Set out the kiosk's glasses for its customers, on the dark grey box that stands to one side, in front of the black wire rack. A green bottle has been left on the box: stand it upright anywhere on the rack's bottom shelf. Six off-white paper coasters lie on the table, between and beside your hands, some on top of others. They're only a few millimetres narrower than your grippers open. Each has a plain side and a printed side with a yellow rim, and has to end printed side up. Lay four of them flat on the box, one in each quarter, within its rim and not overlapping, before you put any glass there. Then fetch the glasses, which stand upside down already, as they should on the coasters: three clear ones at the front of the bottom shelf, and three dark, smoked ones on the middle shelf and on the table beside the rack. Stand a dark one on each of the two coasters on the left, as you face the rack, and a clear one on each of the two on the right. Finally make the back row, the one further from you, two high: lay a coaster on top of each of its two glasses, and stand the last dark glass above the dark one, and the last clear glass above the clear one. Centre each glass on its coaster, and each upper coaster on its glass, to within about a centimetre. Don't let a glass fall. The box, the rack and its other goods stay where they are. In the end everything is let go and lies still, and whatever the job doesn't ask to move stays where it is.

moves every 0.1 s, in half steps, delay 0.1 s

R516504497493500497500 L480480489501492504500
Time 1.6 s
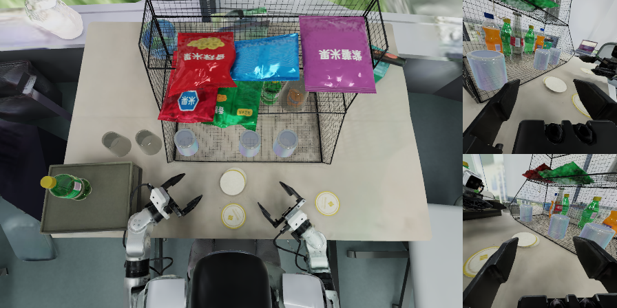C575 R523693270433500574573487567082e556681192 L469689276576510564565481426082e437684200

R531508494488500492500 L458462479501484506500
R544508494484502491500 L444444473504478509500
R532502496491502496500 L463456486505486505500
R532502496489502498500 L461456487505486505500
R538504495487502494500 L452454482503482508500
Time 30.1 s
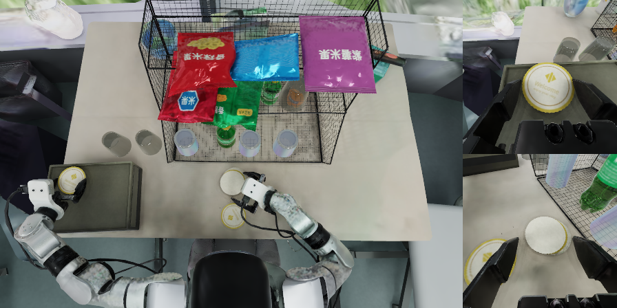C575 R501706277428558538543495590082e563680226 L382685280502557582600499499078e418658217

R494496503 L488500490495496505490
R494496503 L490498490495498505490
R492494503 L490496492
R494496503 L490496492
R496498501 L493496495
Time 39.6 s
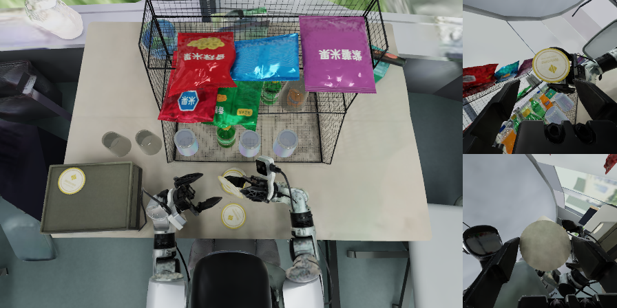C575 R496657269423436500442570542078e547688232 L485664270585454525551564443081e451692218

R499492494490494512490 L527494493510512498500
R501492494490494512490 L527494493510512498500
R501494496491494508490 L521496492506510497500
R499498496495496505490 L515496493503508495500
R497500496496496503490 L511494494501506496500
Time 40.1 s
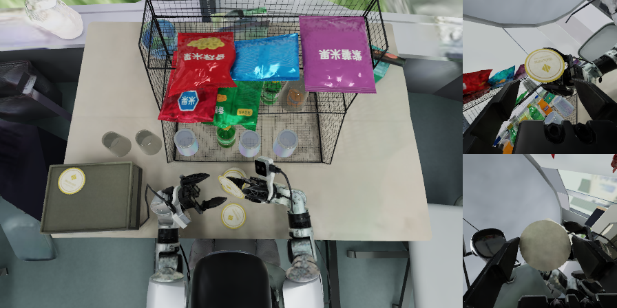C575 R497656269427432502437568538078e546688231 L488664269587454519548567444081e452692221

R497502496 L511494496501504496500
R497502496 L511494496
R497502496 L509494496
R497502494 L508496497
R497500496 L506496497
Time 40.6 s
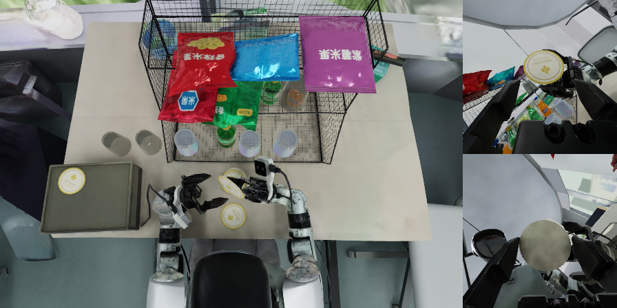C575 R496656269427432502437568537078e545688231 L489663269586453517548567443081e453692221

hold
hold
hold
hold
L512492512500498500500
L524482522500494502500
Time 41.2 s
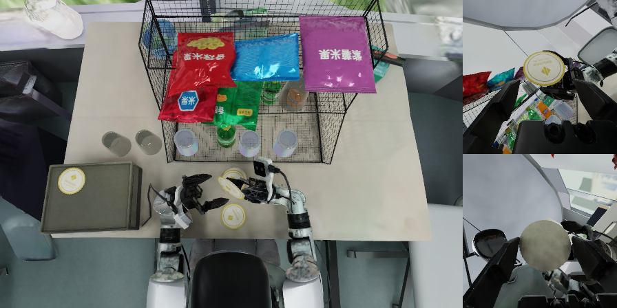C575 R496656269427431501436568536078e545688231 L490662270586452517549567444081e454692222

L529478515
L527478501
L523478494
L523480490
L517486491
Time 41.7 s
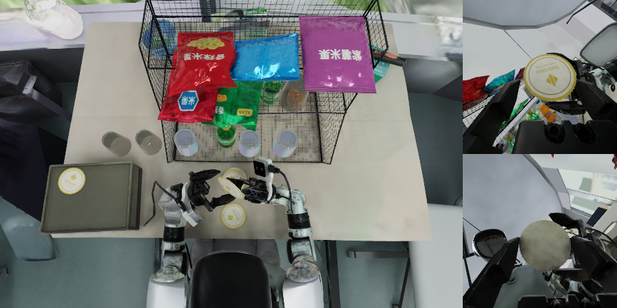C575 R496656269428431501436568536078e545688231 L496657270586453519549568445081e456693223

L511490494
L506494497
hold
L500500500500500498484
L498502500500500498484
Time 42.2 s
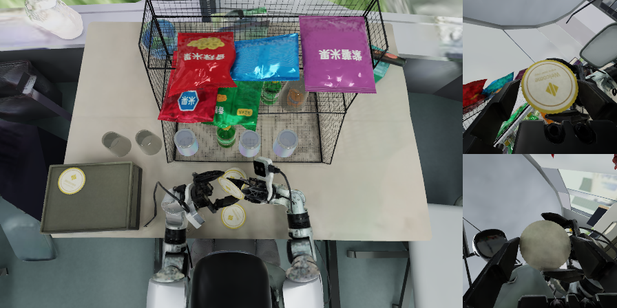C575 R496656269428431502436568536078e545688231 L497656269587454519548568445079e456693222

L498500500500500498488
L498500500498500498488
L498500500498500498488
hold
hold
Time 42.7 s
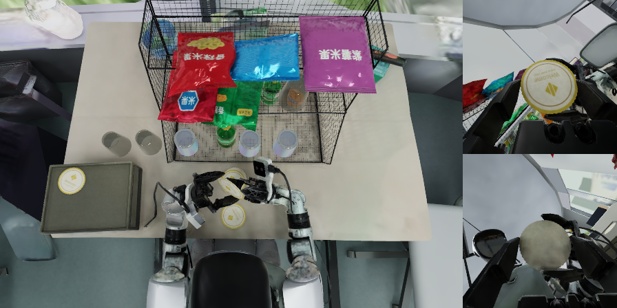C575 R496656269427431502436568536078e545688231 L497656269586453519549568445079e456693222

R502500500500500500514
R502500500500500500505
hold
hold
hold
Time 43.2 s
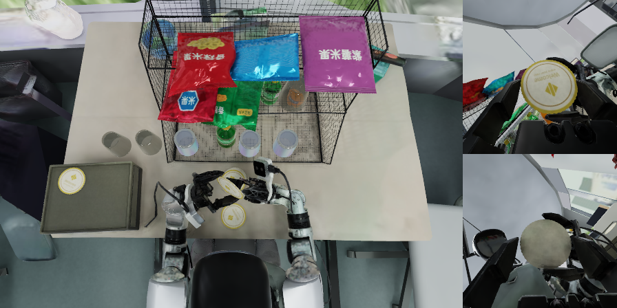C575 R496656269427431501436568536082e546688231 L497656269586452519550567444079e456693221

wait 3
R507504505 L497500492
R516510511 L491498485
R538522518504508491500 L465502488491494504490
R549532522508514478500 L444504492482490503490
R551530515515520471500 L436506507472484503490
R546528510517522469500 L438504519470482501490
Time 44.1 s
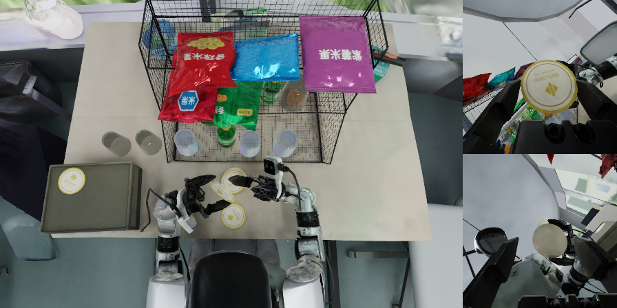C575 R504660271421438503445572542082e552685231 L489658268586458528550563441079e451692216

R541524503518522466500 L442506529466480502490
R539520501520522466500 L443510531466480504490
R539520501520522466500 L441512531466478504490
R541518501520524466500 L438512529466478504490
R543518502520524464500 L436510528466476502490
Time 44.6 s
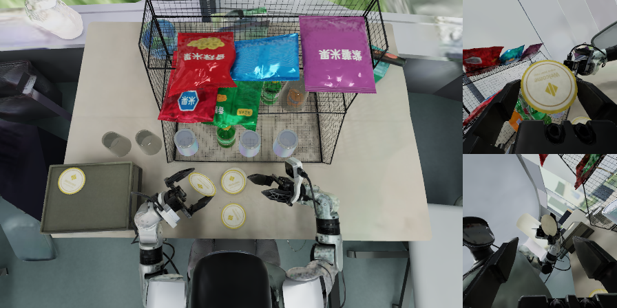C575 R513666271409459510472577558082e561682226 L477661273582472550557549434079e442689209

R543518502522524464500 L434510526466476502490
R543520504522524464500 L429510523466476502490
R543520504522524464500 L424512520466476504490
R545518504522526464500 L420510516466476502490
R545518504522526464500 L415510513466474502490
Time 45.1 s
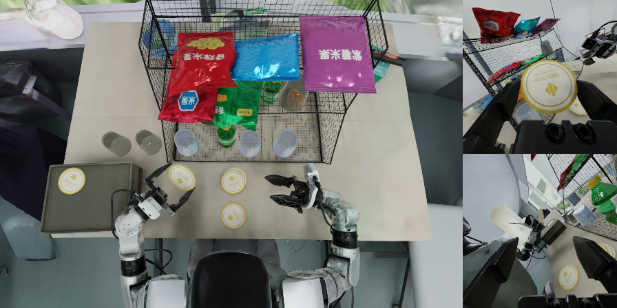C575 R522671270404482521502572570082e567677218 L463664278572491568567533434079e435683205

R548518506522526464500 L410508510468474502490
R548518506522524462500 L408508508468474504490
R548518508524524461500 L404508509468472504490
R550518507524526461500 L404510507468472504490e475468494
R550518507524526461500 L403510505468472502490e477468498
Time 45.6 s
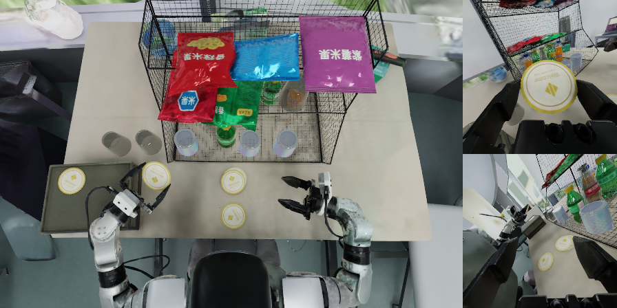C575 R530676270406503535530558576082e570674210 L446667279559512580577519440079e428676202

R552518505521526460500 L403512505468472502490
R552516507521524460500 L403516503468472504490
R554516507523524459500 L403520503468470504490
R540510507517518471500 L433510502480480502490
R538510505515518473500 L435514501482480501490
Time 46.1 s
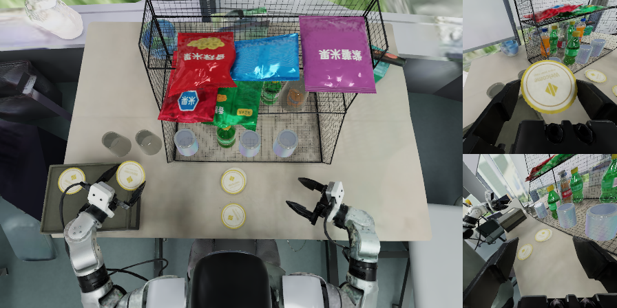C575 R539680270416520550554537576082e570672203 L428672280544533583587508451079e423669202

R543514504517520469500 L427522503478478504490
R539512503513518473500 L438516503483480505490
R537510503513518473500 L440524503483480505490
R537510503513518473500 L442526504482480503490
R539512503513518473500 L440528505483480505490
